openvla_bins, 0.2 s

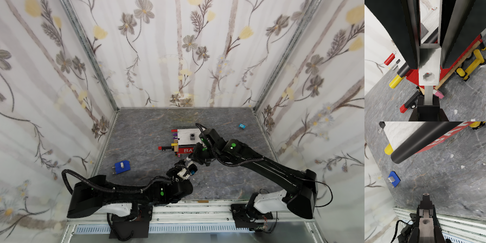R 46 178 737, -61 33 72, 69 66 28, 15. L -3 217 768, 21 -54 81, 70 67 26, 19. Camera 893, 1 -64 -77

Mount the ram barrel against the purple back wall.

127 129 129 128 128 128 0 128 128 128 128 128 128 21
